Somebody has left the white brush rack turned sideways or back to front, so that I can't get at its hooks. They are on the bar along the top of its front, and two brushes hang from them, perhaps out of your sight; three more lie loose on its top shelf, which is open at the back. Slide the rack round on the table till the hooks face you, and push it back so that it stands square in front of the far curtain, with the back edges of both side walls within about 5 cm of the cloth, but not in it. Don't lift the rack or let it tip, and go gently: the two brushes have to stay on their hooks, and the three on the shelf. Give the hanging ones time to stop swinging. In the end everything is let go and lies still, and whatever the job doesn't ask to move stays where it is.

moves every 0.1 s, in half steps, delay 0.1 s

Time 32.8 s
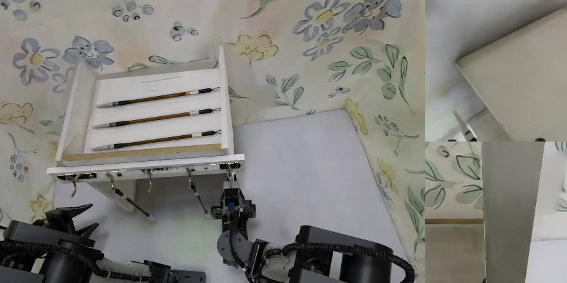C562 R490674319498501600600502502010 L398683297545566560487438577051

R492496503502482496491
R494496503502482496491
R498496502502482496491
R502498502502484496491
R506498502502484496491
R512500503502486496491
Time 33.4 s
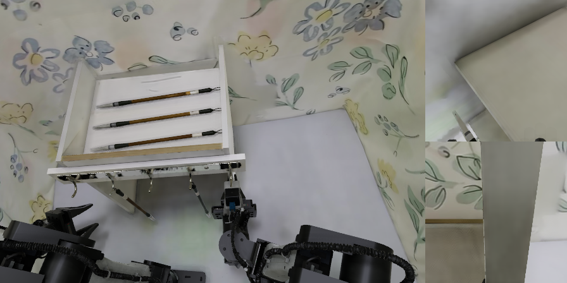C562 R490674319497500600600502503010 L398683297545566560487438577051

R516502503500488496491
R514502503500488496491
R512502503500488496491
R510502503500490496491
R510502501500490496491
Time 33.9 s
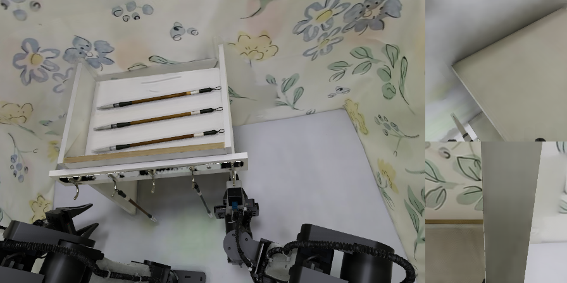C562 R491674319495500600600502505010 L398683297545566561487438577051

R510502501500490496491
R510502501500490496491
R510502501500490496491
R508502501500490496491
R508502501500492496491
R504500500500496498516
R500500500500500500516
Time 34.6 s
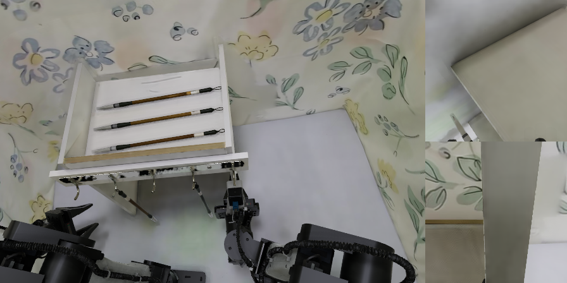C562 R491674319495500600600502505011 L398683297545565561487438577051

R498500500500500500534
R496496500500500502522
R497496494500498500512
R497494486
R497492468
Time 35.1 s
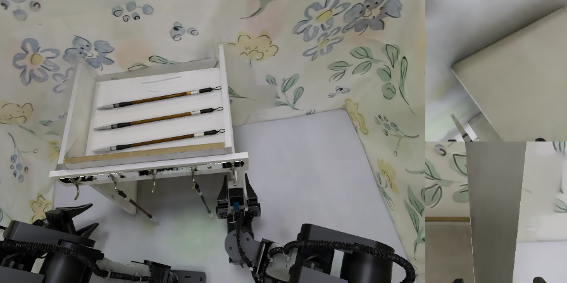C562 R492675319497500600600500503045 L398683297545565561487438577051

R500492452
R505490438
R511484435502498504500
R513478435502500506500
R515476437502500506500
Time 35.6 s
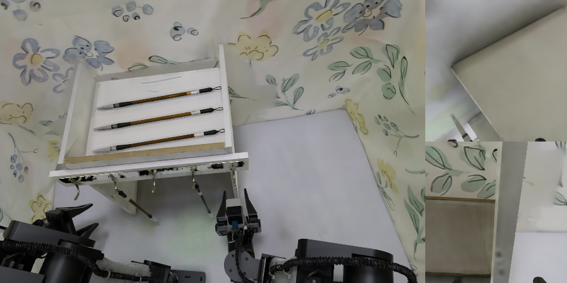C562 R492676309494501600600497506045 L398683297545565561487438577051

R527478440502496506500
R539484445502490504500
R533486465500492504500
R523482468499486508500
R513480467499484508500
